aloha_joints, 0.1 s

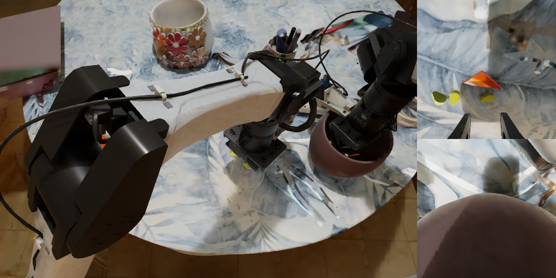R joints -2 103 70 -59 0 -36, 309 -261 55, -3 0 -100, 56 -83 -1, 28. L joints -48 127 101 -65 0 -3, 277 -63 39, -2 2 -100, -71 -71 0, 32. Camera 54 6 556, 46 3 -89, 3 -100 -1
[-0.846, 2.212, 1.757, -1.142, 0.002, -0.057, 0.35, -0.029, 1.793, 1.219, -1.024, 0.006, -0.632, 0.31]

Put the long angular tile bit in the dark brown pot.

[-0.846, 2.212, 1.757, -1.142, 0.002, -0.057, 0.35, -0.029, 1.782, 1.218, -1.022, 0.005, -0.639, 0.00]
